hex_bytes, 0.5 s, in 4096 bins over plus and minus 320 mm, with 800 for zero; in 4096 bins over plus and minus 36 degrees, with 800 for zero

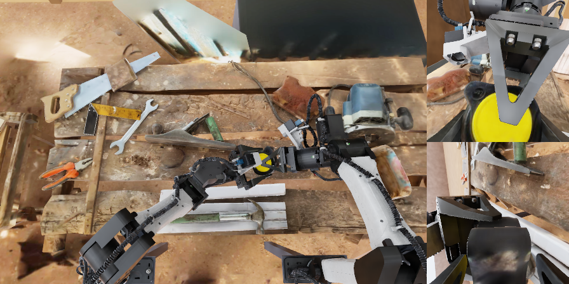R 167 739 151, -81 59 0, 59 80 12, 76. L 145 741 154, 96 11 27, 28 -1 -96, 75. Camera 924, 0 96 28, 100 0 0

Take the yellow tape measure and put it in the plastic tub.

80180080180B7FA806FFF803807801800800800A40
